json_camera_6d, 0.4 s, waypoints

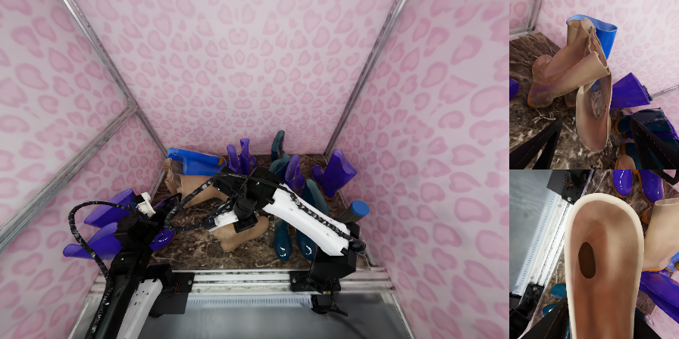R -63 173 528, -30 59 75, -41 -79 45, 58. L -336 130 641, 19 -60 78, 67 -50 -55, 93. Camera 799, -1 -64 -77
{"right": {"position": [-0.063, 0.173, 0.528], "rotation": [-0.863, 0.171, -0.475, -0.407, -0.792, 0.455], "gripper": 0.058}, "left": {"position": [-0.336, 0.130, 0.641], "rotation": [-0.714, -0.631, -0.305, 0.673, -0.496, -0.549], "gripper": 0.093}}

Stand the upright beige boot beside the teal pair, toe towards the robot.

{"right": {"position": [-0.053, 0.146, 0.535], "rotation": [-0.929, -0.352, -0.109, 0.253, -0.824, 0.508], "gripper": 0.018}, "left": {"position": [-0.336, 0.130, 0.641], "rotation": [-0.714, -0.631, -0.305, 0.673, -0.496, -0.549], "gripper": 0.093}}
